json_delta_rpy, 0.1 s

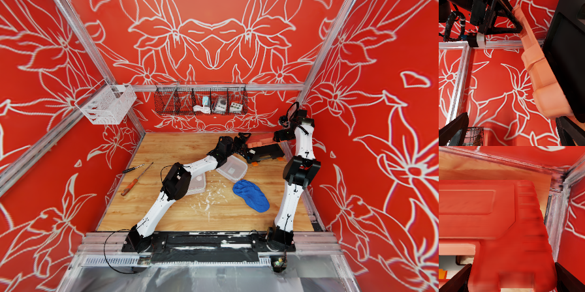R 535 -449 161, 47 6 -88, 19 -98 3, 84. L 499 -224 183, 61 -79 -7, -3 7 -100, 96. Camera -61 -56 790, 65 0 -76, 0 -100 -1

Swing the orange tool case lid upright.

{"right": {"rotation": {"roll": 0.1, "pitch": -0.1, "yaw": -0.2}, "grip": 0.82}, "left": {"position": {"x": 1.4, "y": -1.3, "z": 5.6}}}
